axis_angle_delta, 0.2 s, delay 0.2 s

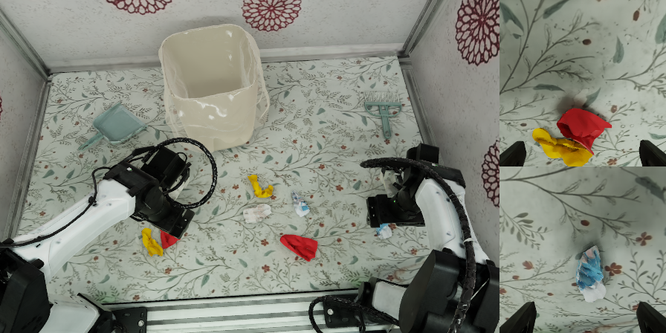R 193 -376 63, 0 0 -100, -3 -100 0, 80. L 224 152 69, 4 -2 -100, -49 -87 0, 91. Camera -38 -37 888, 43 -2 -90, -6 -100 -1

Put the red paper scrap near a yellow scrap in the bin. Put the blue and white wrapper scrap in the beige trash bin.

right position: -0.1 -0.4 -2.8; rotation: -0.13 -0.98 -0.14 0.3; gripper: 8.1
left position: -0.9 0.3 -3.5; rotation: 0.46 0.89 0.01 2.1; gripper: 9.2
